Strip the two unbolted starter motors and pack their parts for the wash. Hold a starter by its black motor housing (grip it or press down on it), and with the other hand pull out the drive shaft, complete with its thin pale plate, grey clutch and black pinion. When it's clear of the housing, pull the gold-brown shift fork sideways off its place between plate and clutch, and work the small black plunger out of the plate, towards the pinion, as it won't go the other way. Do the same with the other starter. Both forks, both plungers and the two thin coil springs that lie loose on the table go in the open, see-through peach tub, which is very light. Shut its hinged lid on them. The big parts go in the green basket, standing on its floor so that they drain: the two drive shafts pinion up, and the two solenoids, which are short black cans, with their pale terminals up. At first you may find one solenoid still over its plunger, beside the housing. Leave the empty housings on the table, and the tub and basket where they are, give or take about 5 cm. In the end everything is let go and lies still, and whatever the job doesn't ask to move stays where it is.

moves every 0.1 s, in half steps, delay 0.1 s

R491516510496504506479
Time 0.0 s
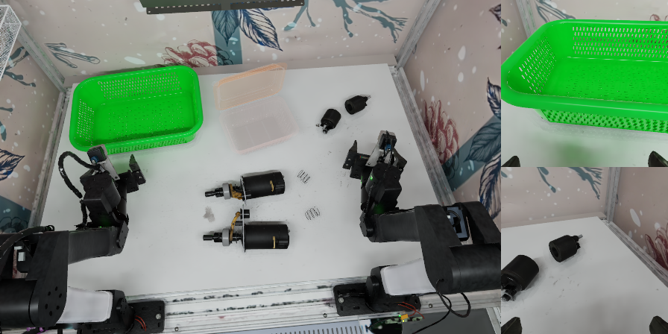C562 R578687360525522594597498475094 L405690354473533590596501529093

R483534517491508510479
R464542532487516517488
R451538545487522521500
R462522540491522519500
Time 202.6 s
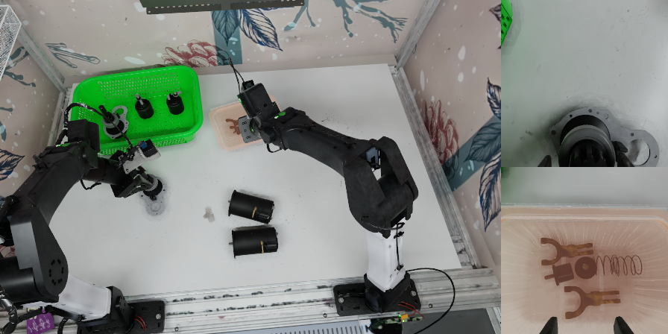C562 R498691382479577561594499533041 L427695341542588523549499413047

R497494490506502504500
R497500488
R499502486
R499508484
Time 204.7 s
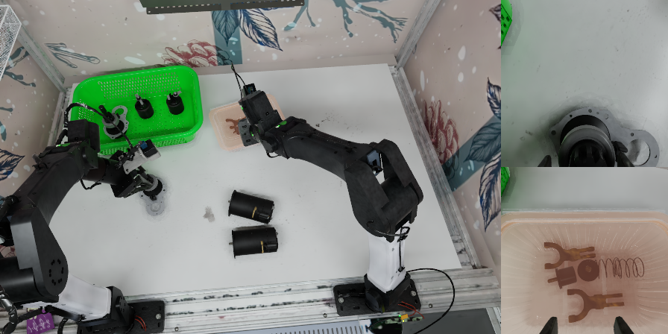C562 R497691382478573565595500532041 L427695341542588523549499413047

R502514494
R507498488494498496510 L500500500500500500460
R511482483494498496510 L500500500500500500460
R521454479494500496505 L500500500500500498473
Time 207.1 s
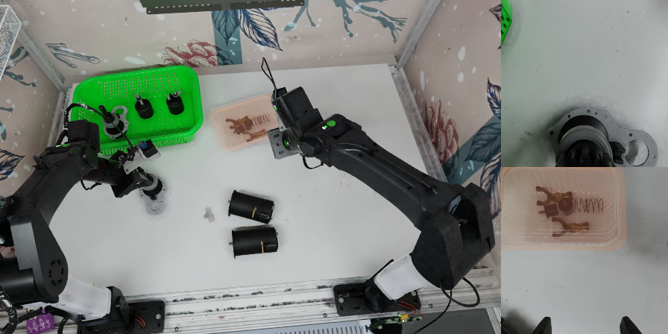C562 R517673358481583553594500534050 L427695341543588523549499413025

R496442540525502510500
R496442540525502510500
R496442540525502510500
R494444540523502509500
R492450536522502507500
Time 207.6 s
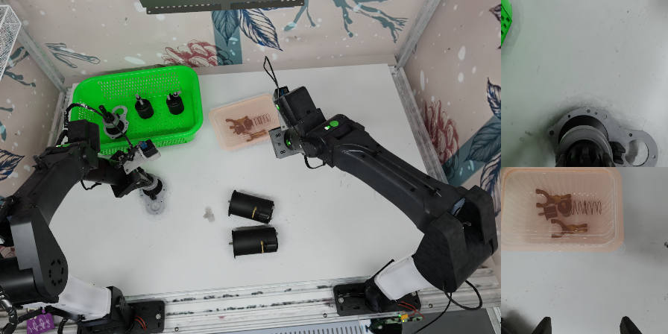C562 R517671359480581555594500534050 L427695341543588523549499413025

R490460531518500507500
R491470523514500505500
R493480516510500505500
R496490508
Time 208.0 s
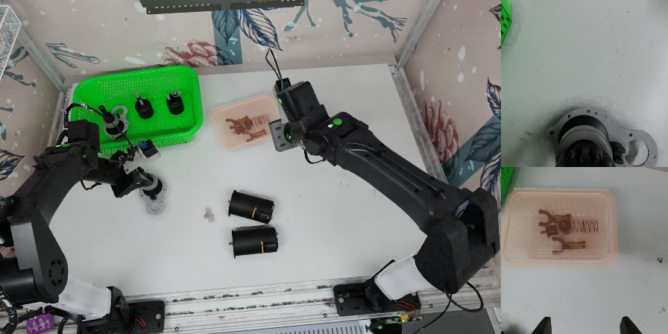C562 R516667363478576561594499534050 L427695341543588523549499413025

R498496502
hold
hold
hold
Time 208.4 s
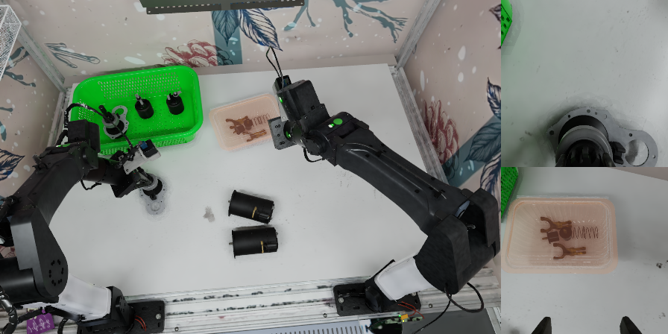C562 R516666363478575562594500534050 L427695341542588523549499413025

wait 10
L500474492
L501450484
L499412490500498500490
L498374498502494498490
L497346516508484498490
L496334526514474499490
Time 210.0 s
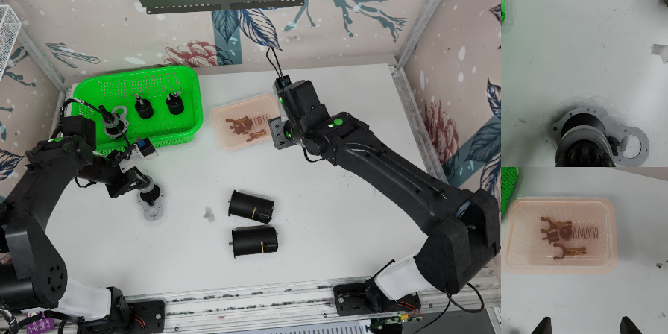C562 R516666363478575562594500534050 L426686338539590518551495414025

L498328526516462499490
L501326522514454499490
L500332534514448497490
L497338548516446495490
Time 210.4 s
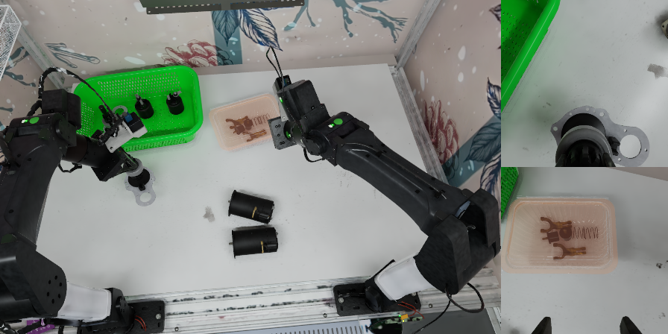C562 R516666363478575562594500534050 L425666341532591526567498426025

L496364570521448491490
L493394588521452489490
L492424594519458487490
L490438604521460487490
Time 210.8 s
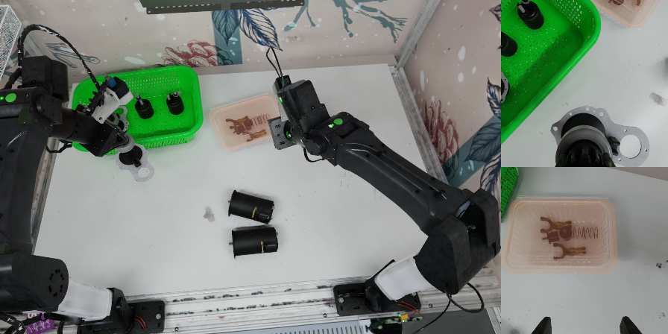C562 R516666363478575562594500534050 L425653350526590534583498444025

L489432612527460486490
L490424610533464488490
L489418618539464486490
L487414625543464487490
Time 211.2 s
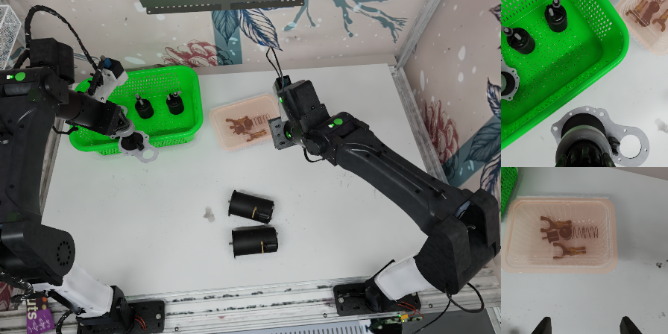C562 R516666363478575562594500534050 L423653361522590537592494460025

L489414622545466489490
L488424628543462491490
L490436628540456494490
L499460618532454498490
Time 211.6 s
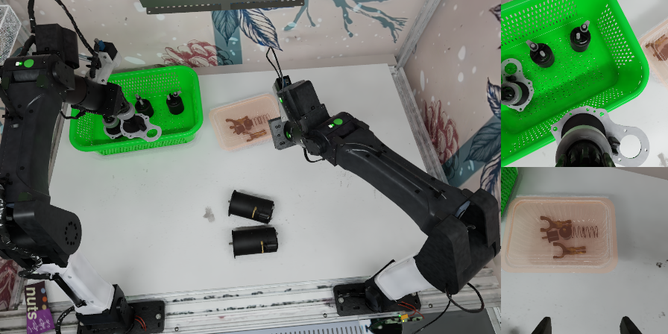C562 R516666363478575562594500534050 L422654373517589543597493477025

L504480606528454502490
L503472584528462504490
L503476578526462506490
L503478580526462508490
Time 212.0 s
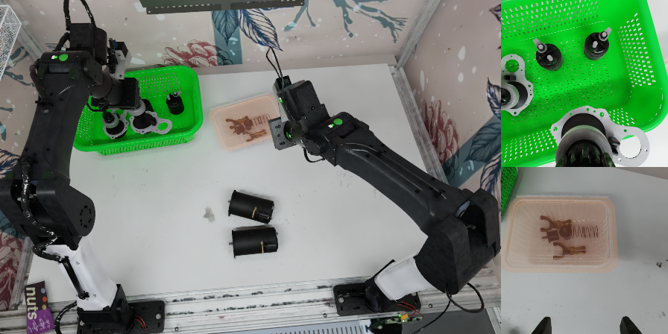C562 R516666363478575562594500534050 L425664380506592539600495495025

L501472580528464508490
L505482584528468506490
L505490584526470506490
L499478580528474506490
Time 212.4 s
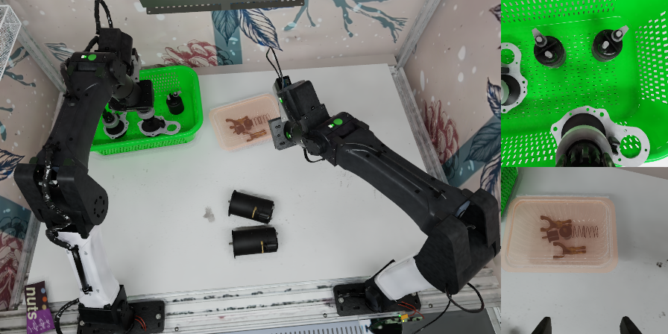C562 R516666363478575562594500534050 L428672385498594535600499508025

L496492576530480506490
L494512566528486506490
L490496560530490504490
L489498557532492504490
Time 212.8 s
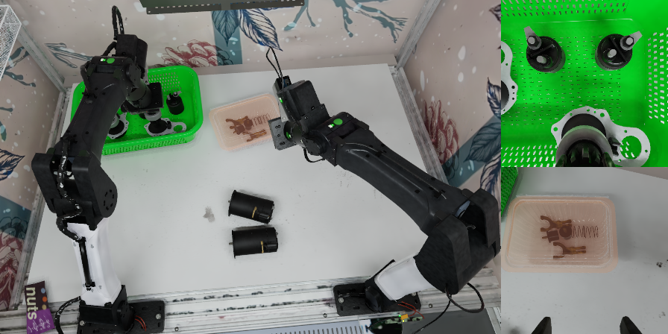C562 R516666363478575562594500534050 L429682388494594533599501514025

L489496557534494502490
L491492554532494502490
L491478548532494502490
L491470544532496502490
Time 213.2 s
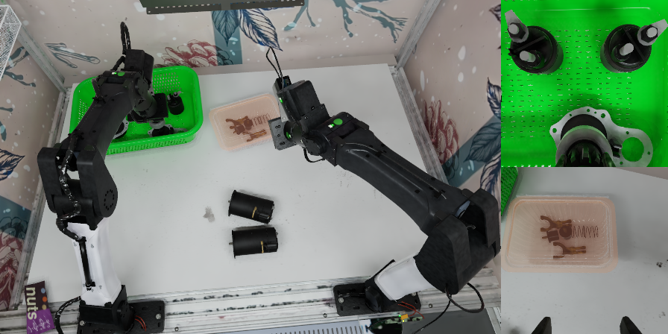C562 R516666363478575562594500534050 L428691389494594534599501515025

L492474542530496502490
L491472544528496502490
L491470544528496504490
L492470542526496504490
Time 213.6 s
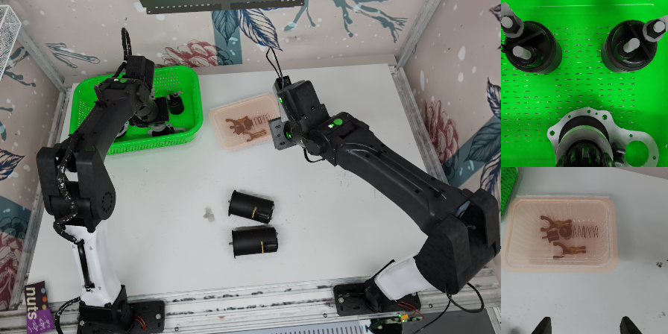C562 R516666363478575562594500534050 L428693389494593536599501515025

L490476537524496503490
L490480535522496501490
L490484533520496501490
L490490531520496503490
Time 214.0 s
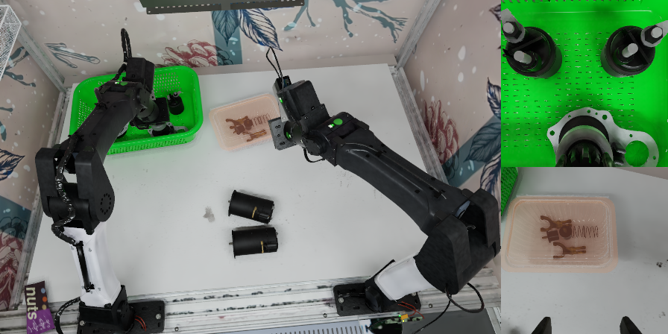C562 R516666363478575562594500534050 L428694389493592539599501515025

L490490531518496503490
L490488529516496503490
L490488529514496503490
L490488529514496503490
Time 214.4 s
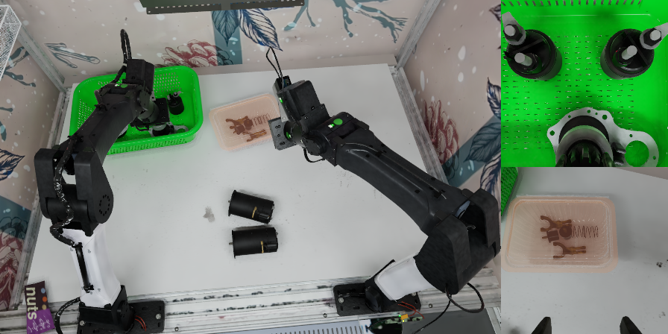C562 R516666363478575562594500534050 L428694390493591541599500515025

L490488529514496503490
L490488529514496503490
L492488528514496501490
L492488526512498501490
L493488522510498501490
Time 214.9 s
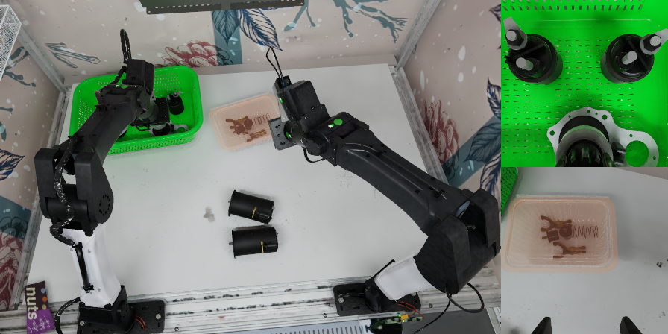C562 R516666363478575562594500534050 L428694391493590543599500516025

L497488516508498500490
L499490510
L500490506
L500492504
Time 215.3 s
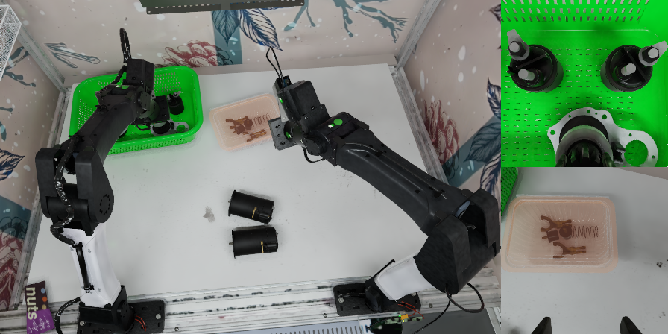C562 R516666363478575562594500534050 L428693393492589545599500517025

L500494502
L500494502
L500494502
L500492502500500500520
L500490502502502500520
L500490500500502500518
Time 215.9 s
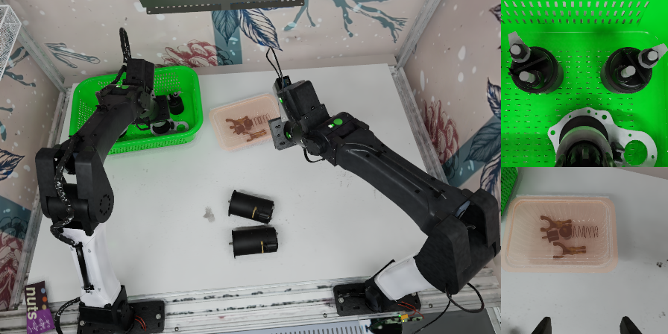C562 R516666363478575562594500534050 L428691395492587548599500517043

L501504484494502500500
L500498470490502501500
L500486464488502501500
L500462458488502501500
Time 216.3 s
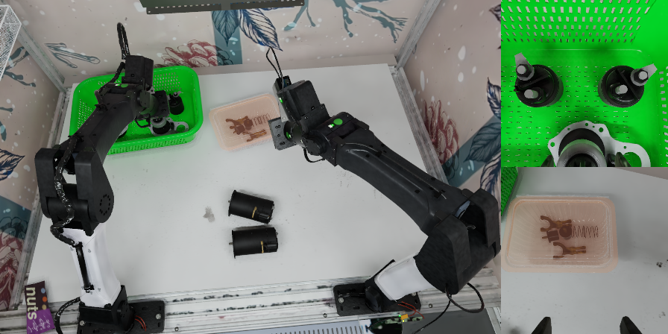C562 R516666363478575562594500534050 L428690396491586551598500517044

L501436456488502499500
L499418444488502499500
L498414432488502499500
L496428402484502499500
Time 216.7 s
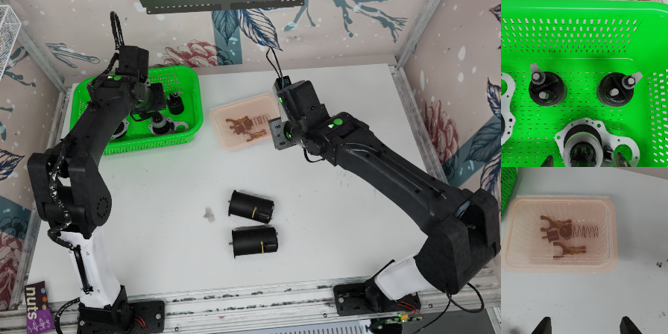C562 R516666363478575562594500534050 L428678395492584553598499517044

L493440381480502501500
L493462375480502501500
L495486381476502501500
L498508398476502501500
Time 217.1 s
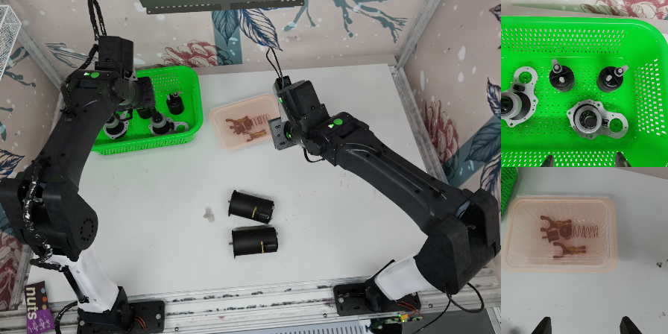C562 R516666363478575562594500534050 L426663383492583556598498518044

L501520412474502500500
L502528426474502500500
L503514422476502501500
L501502412478504501500
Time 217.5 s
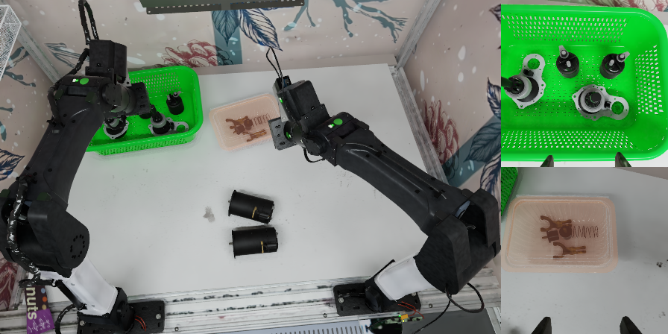C562 R516666363478575562594500534050 L426661378491584554598498518044

L503506418480504501500
L502512434480504501500
L505528450480504501500
L505542456476504501500
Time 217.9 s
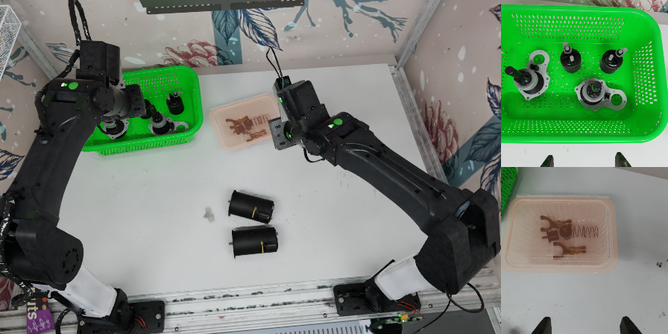C562 R516666363478575562594500534050 L425656373491583555598498518044

L504542458476504501500
L504540458478504501500
L506534462480504501500
L506522472486502499500
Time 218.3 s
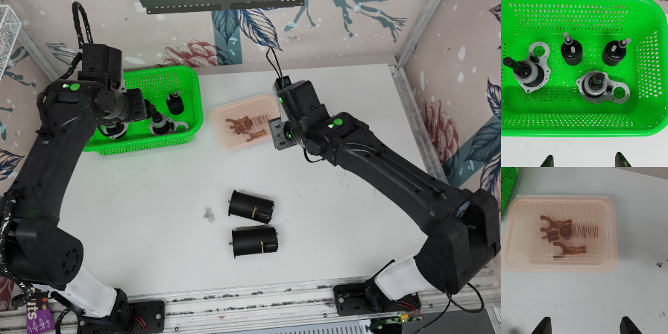C562 R516666363478575562594500534050 L425660369491587549598500518044

L503508482492502500500
L502500492
L502498496
hold
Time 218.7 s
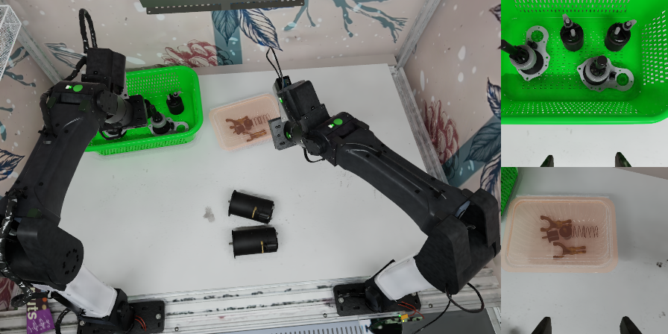C562 R516666363478575562594500534050 L426662367491589546598501517044

L502496502
L500496502
L500496502
L500496502
hold
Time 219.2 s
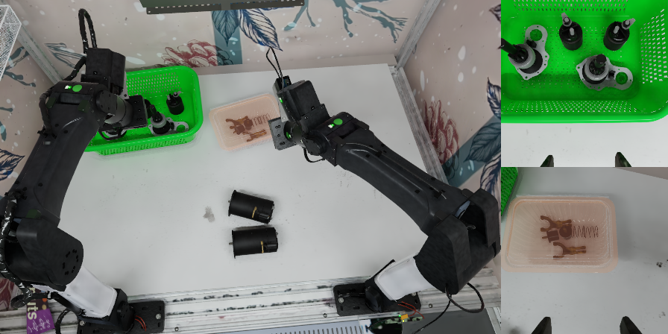C562 R516666363478575562594500534050 L426661367492588546599500517044

hold
hold
hold
hold
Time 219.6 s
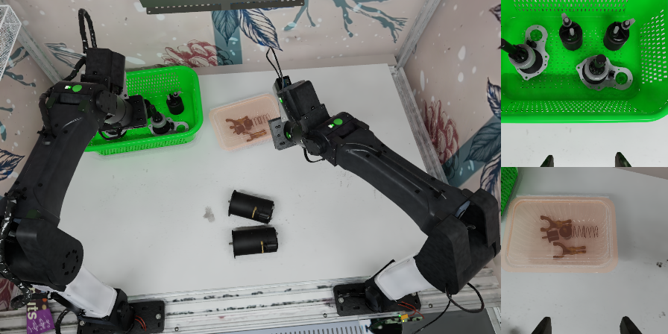C562 R516666363478575562594500534050 L426661367492588546599500517044

hold
hold
hold
hold
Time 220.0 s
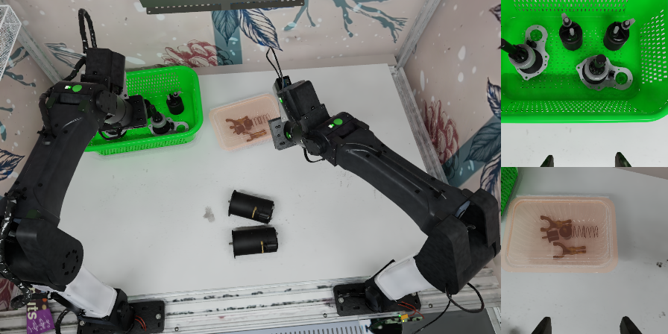C562 R516666363478575562594500534050 L426661367492588546599500517044

hold
hold
hold
hold
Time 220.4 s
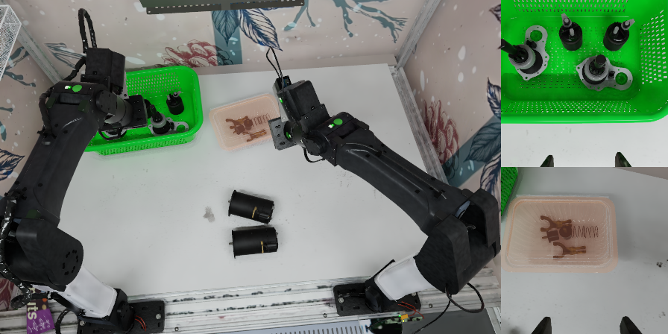C562 R516666363478575562594500534050 L426661367492588546599500517044

done
